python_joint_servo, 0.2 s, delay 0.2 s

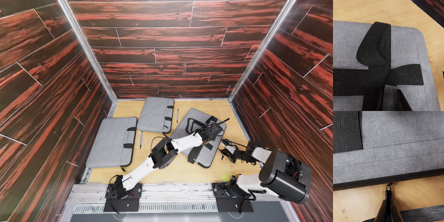R joints -38 84 27 -29 -40 -84, 215 -334 16, 43 48 -76, 74 -68 -1, 8. L joints -63 149 128 -22 -18 -23, 349 -262 72, 59 -48 -65, -56 -82 9, 19. Camera -46 59 801, 63 0 -78, -1 -100 -1
right.servo_j([-0.655, 1.459, 0.467, -0.514, -0.696, -1.462])
right.gripper.move(0.008)
left.servo_j([-1.102, 2.595, 2.240, -0.390, -0.314, -0.407])
left.gripper.move(0.019)

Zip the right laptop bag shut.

right.servo_j([-0.531, 1.115, 0.289, -0.567, -0.609, -1.277])
right.gripper.move(0.000)
left.servo_j([-1.082, 2.605, 2.222, -0.363, -0.327, -0.442])
left.gripper.move(0.000)
